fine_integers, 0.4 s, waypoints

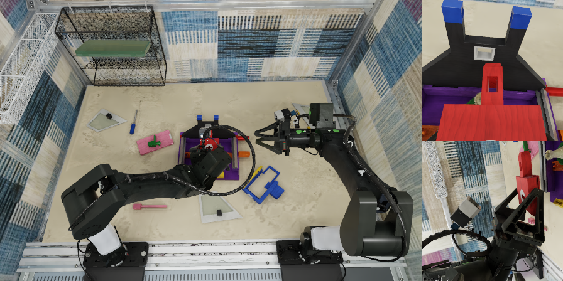R 297 -150 238, 18 96 -23, -17 -20 -96, 34. L 324 4 134, 88 -9 -47, -4 -99 12, 65. Camera -102 -11 898, 51 1 -86, -1 -100 -2
29714,-15041,23806,-17809,2841,-396,3432,32412,441,13410,26008,420,15419,6538

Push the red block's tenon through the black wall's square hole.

29688,-15040,23795,-17815,2828,-400,3552,34044,1169,11782,27027,-326,15820,2385
